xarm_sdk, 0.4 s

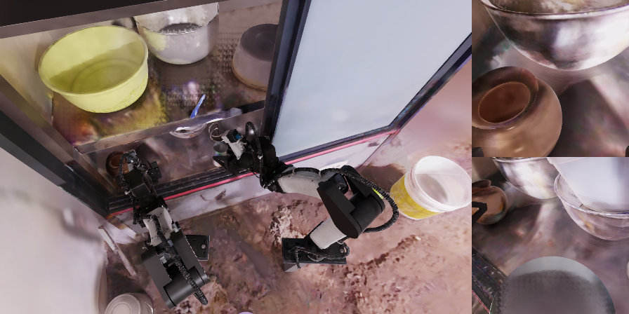R 285 97 143, 42 85 -32, 86 -48 -16, 48. L 243 392 105, 79 50 -34, 50 -86 -10, 90. Camera -163 46 909, 50 0 -87, 3 -100 2
right.set_servo_cartesian([285.0, 97.0, 143.0, -153.1, -69.3, 35.3])
right.set_gripper_position(434)
left.set_servo_cartesian([243.5, 391.9, 104.8, -163.2, -69.4, 14.6])
left.set_gripper_position(810)

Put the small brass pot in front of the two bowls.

right.set_servo_cartesian([274.8, 79.1, 143.2, -177.5, -70.1, 62.1])
right.set_gripper_position(335)
left.set_servo_cartesian([235.0, 425.9, 121.0, -179.9, -77.6, 49.8])
left.set_gripper_position(820)
